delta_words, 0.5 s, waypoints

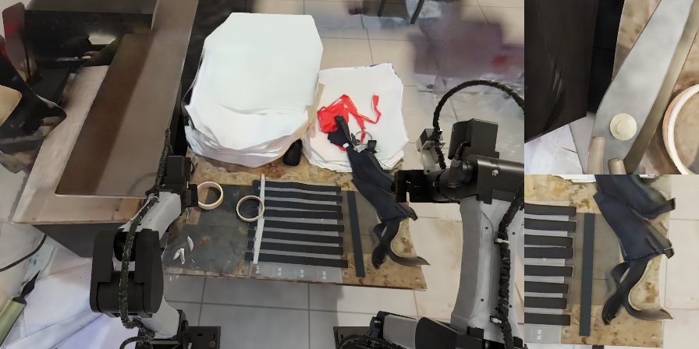R 342 593 364, 2 88 47, 100 -2 0, 93. L -243 826 477, -24 84 50, 97 16 19, 26. Camera 903, 0 83 56, 100 -1 0

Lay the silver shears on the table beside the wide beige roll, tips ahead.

L down 37 away 5 ccw 3 tipright 3 close 26
